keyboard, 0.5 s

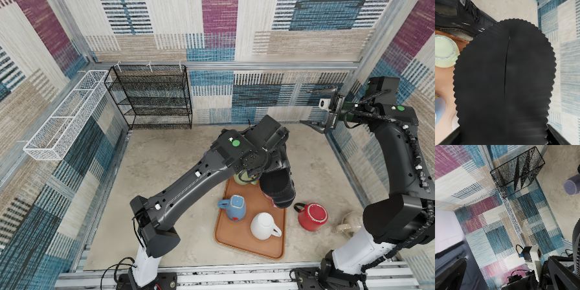R 279 393 473, -91 15 38, -3 90 -43, 92. L 164 508 331, 53 78 33, 84 -55 -4, 80. Camera 799, -1 77 63, 100 1 0

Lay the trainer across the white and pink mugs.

R> a1 r1 L> d40 f31 s45 i12 e18 j17 x41
